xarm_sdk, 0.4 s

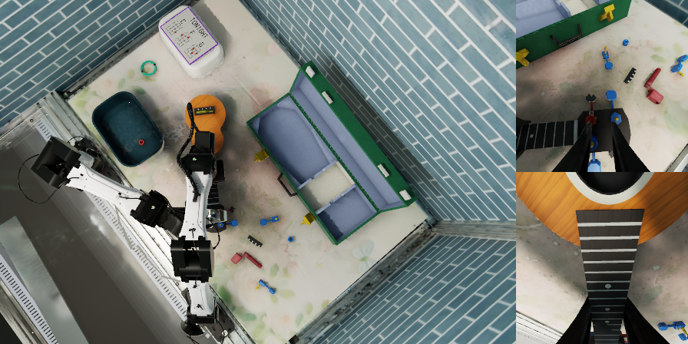R 281 26 54, 0 0 -100, 84 -55 0, 36. L 210 -92 102, 53 -43 -73, -61 -79 2, 27. Camera 307 -181 1269, 8 10 -99, 77 -64 0
right.set_servo_cartesian([281.1, 25.8, 54.0, -179.9, -0.3, 56.7])
right.set_gripper_position(327)
left.set_servo_cartesian([210.2, -92.3, 102.0, 178.3, -42.8, -36.5])
left.set_gripper_position(245)

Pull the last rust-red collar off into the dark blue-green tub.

right.set_gripper_position(0)
left.set_servo_cartesian([223.7, -84.7, 99.9, 180.6, -44.0, -34.0])
left.set_gripper_position(248)
